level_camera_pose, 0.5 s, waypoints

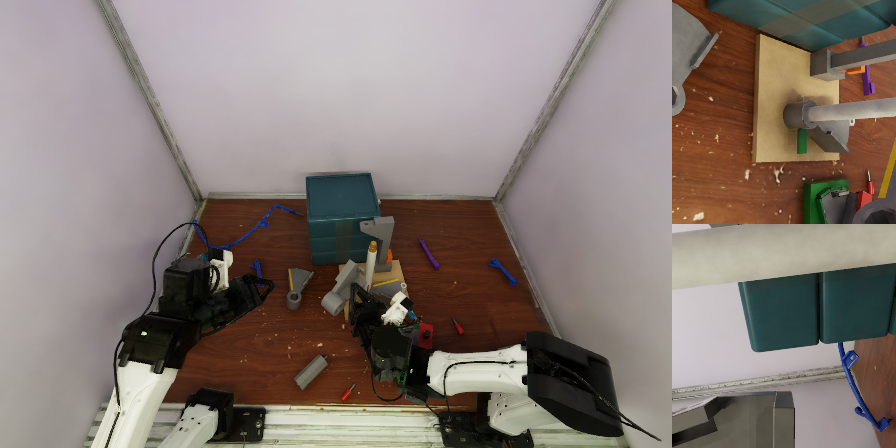R 47 671 360, -29 8 96, -9 99 -10, 6. L -164 618 327, 52 60 61, 71 -70 9, 61. Camera 874, 0 77 64, 100 0 0
R512668340471508596491599490006 L459655332552560561571430509061

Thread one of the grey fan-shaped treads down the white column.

R512668340471508596491599490000 L472656324571537560533407517062
